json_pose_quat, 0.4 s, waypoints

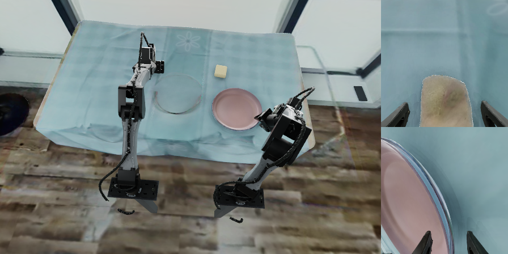R 358 -328 39, 42 36 -83, -53 -65 -55, 42. L 679 234 28, 75 -1 -67, 0 -100 1, 88. Camera -187 -8 986, 46 1 -89, 7 -100 2
{"right": {"position": [0.358, -0.328, 0.039], "rotation": [0.252, -0.898, 0.333, -0.139], "gripper": 0.042}, "left": {"position": [0.679, 0.234, 0.028], "rotation": [0.004, 0.913, 0.002, 0.409], "gripper": 0.088}}

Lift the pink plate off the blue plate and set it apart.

{"right": {"position": [0.345, -0.318, 0.063], "rotation": [0.269, -0.895, 0.338, -0.113]}, "left": {"position": [0.666, 0.233, 0.059], "rotation": [0.007, 0.914, 0.000, 0.406], "gripper": 0.089}}
